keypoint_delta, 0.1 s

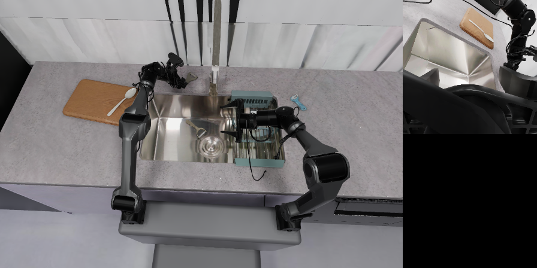R 79 788 499, -90 35 27, 4 -55 83, 85. L -114 905 801, 40 79 46, -74 -1 67, 65. Camera 1177, -1 87 48, 100 1 0

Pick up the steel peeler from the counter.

R498493494497492490492491489 L501484498504495502498496509
